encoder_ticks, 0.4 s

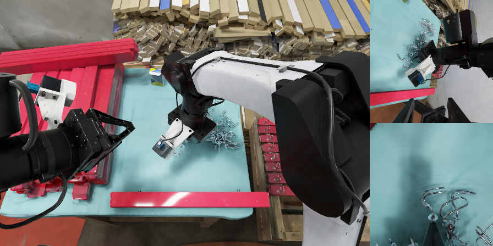R joints 34 121 86 -59 -9 -105, 300 2 34, -13 10 -99, 67 75 -1, 1. L joints -7 46 47 -48 31 -45, 218 116 233, 53 -58 -62, 18 -64 75, 43. Camera 56 5 569, 48 1 -88, 1 -100 0
2429,3419,3031,1377,1947,852,1,1969,2566,2585,1504,2399,1533,43

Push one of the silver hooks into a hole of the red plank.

2429,3421,3026,1388,1947,851,0,1969,2566,2585,1504,2399,1533,42
